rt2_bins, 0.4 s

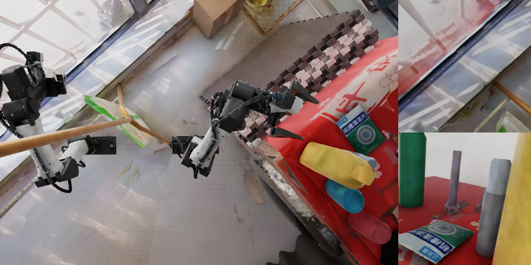R 133 -489 75, -38 -91 16, -91 40 12, 94. L 271 275 -268, 47 -1 -88, 0 -100 1, 94. Camera 158 -199 852, -7 -3 -100, 0 -100 3

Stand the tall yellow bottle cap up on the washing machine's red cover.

1 128 128 128 128 128 127 1 128 128 128 128 128 128 0
